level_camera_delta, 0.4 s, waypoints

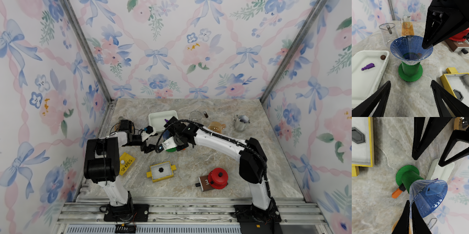R 1 762 441, -23 90 38, -42 -44 79, 5. L -102 787 461, 88 41 22, 24 1 -97, 79. Camera 879, 1 78 63, 100 -1 0

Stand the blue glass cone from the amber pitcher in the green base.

R499500501498500496495 L500500500500500500501
